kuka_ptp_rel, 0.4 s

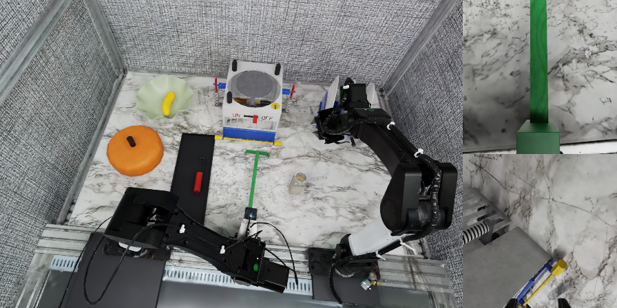R joints 7 93 68 -34 -15 76, 399 -217 150, 48 32 -82, -75 -32 -57, 28. L joints -100 107 66 -53 -36 -98, 41 -14 58, 59 -5 -81, -8 -100 1, 20. Camera -161 22 871, 51 3 -86, 9 -100 1

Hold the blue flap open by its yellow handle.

R: PTP_REL {A1 6.15, A2 1.19, A3 -1.26, A4 1.59, A5 -0.82, A6 18.72}
L: GRIP(0.0)
